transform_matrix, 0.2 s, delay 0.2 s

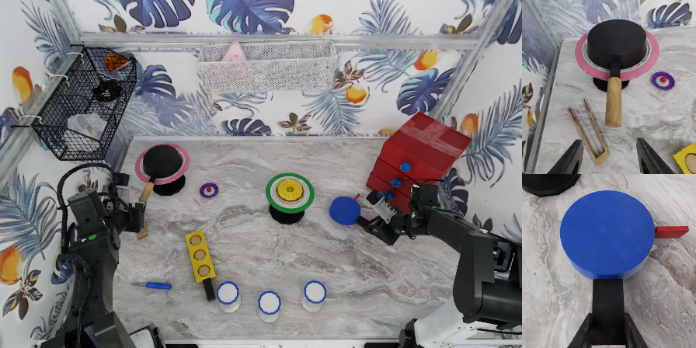R 341 -282 48, 41 46 -79, 71 -70 -4, 28. L 341 390 171, 83 -6 -56, -10 -99 -5, 52. Camera -116 58 874, 62 -1 -78, -1 -100 1
right matrix: 0.569 0.714 0.408 0.341 0.546 -0.699 0.462 -0.282 0.615 -0.040 -0.788 0.048; gripper: 0.028
left matrix: 0.549 -0.105 0.829 0.341 -0.102 -0.993 -0.058 0.390 0.830 -0.053 -0.556 0.171; gripper: 0.052

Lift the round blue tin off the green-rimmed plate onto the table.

right matrix: 0.543 0.703 0.459 0.349 0.533 -0.711 0.459 -0.282 0.649 -0.005 -0.761 0.032; gripper: 0.000
left matrix: 0.548 -0.106 0.829 0.341 -0.103 -0.993 -0.059 0.390 0.830 -0.054 -0.555 0.171
